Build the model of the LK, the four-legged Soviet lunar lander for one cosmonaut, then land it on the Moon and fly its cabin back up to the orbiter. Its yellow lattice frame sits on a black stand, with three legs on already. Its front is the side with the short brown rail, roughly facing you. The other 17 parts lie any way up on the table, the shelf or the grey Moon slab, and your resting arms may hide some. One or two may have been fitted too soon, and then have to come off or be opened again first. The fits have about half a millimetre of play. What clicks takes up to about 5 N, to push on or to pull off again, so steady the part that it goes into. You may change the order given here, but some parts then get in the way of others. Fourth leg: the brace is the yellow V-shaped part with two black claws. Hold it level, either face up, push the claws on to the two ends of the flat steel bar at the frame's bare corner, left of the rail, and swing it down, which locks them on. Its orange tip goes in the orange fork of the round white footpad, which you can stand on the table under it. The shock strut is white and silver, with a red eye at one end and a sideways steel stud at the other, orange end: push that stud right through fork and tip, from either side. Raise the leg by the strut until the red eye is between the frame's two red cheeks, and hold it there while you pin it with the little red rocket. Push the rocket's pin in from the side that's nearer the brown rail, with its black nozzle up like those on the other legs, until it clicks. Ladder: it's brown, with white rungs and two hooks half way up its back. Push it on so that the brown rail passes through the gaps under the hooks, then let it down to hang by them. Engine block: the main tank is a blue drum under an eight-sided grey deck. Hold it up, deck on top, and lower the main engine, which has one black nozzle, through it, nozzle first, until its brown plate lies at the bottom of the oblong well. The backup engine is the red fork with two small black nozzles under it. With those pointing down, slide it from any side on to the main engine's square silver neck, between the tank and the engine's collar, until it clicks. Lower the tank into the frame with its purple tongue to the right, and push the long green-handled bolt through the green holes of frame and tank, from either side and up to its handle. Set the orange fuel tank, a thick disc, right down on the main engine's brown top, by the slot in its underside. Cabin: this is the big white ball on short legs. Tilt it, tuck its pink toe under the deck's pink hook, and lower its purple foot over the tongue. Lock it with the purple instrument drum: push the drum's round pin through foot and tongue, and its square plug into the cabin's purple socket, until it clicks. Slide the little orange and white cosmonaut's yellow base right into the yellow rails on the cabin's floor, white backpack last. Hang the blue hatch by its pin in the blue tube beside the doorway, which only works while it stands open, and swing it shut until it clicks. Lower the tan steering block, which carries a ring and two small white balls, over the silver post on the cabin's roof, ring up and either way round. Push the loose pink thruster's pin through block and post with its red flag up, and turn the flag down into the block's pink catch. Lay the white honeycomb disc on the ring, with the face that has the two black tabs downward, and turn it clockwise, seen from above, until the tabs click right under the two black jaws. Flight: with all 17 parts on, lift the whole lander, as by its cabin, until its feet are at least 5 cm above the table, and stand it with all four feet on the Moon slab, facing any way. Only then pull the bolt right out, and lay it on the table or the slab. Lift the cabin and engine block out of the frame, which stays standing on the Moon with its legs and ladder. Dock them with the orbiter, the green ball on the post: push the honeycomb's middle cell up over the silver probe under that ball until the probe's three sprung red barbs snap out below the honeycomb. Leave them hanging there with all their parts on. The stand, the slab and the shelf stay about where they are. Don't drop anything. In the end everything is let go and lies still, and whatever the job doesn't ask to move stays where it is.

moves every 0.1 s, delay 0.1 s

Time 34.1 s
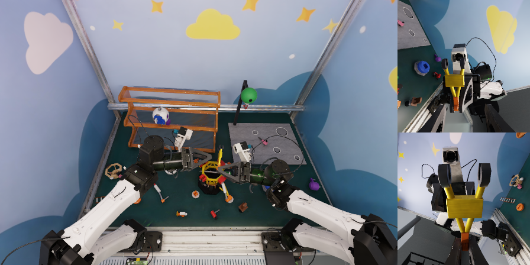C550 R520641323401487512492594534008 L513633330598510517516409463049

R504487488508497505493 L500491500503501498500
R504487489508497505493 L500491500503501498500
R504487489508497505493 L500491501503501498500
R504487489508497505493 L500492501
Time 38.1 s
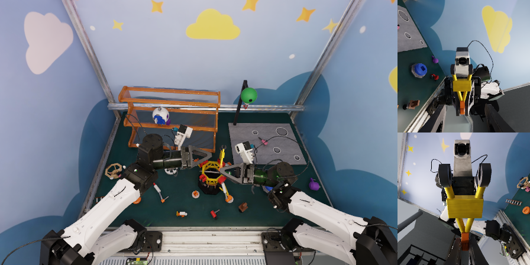C550 R521637320402482508487591540008 L513631330598507516513409460049

R499502501 L508501505501497500500
R500502501 L512502506501497500500
R500502501 L514503506500497500500
R500501502 L514502506500497500500
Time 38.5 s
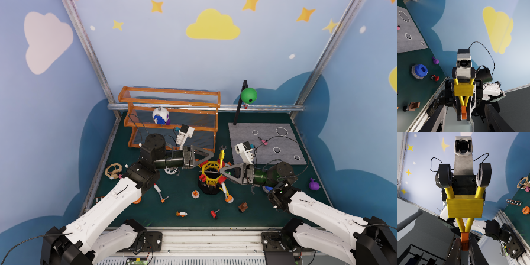C550 R521637320402482508487591540008 L516632331598508517514409460049

R500501501 L512499505501497499500
L510498505501497499500
L509498503
L509499503
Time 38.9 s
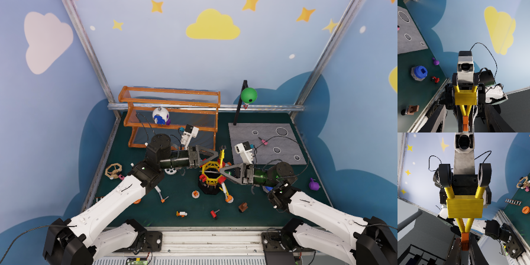C550 R521637320402483508487591540008 L519632332598508518514409460049

L510500502500499500500
L508500502
L505500502
L502499501
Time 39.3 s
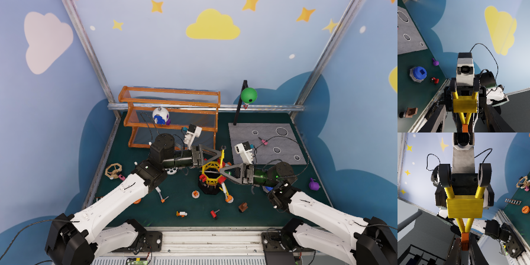C550 R521638320402483508488591540008 L521632332598508517515409460049

hold
hold
hold
hold
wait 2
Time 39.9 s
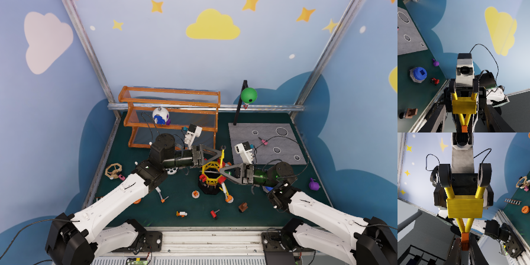C550 R521638320402483508488591540008 L521632333598508518515410460049

hold
hold
hold
L503500500
